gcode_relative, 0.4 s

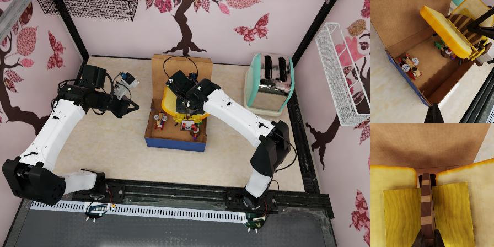R 301 -35 205, 48 7 -88, 1 -100 -7, 9. L 261 162 240, 32 -65 -69, -68 -66 31, 0. Camera -184 -35 915, 50 1 -87, 6 -100 2

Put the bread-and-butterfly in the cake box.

T1 G91 G1 X4.4 Y38.7 Z-2.2 A0.0 B-0.2 C-0.3 S0.0
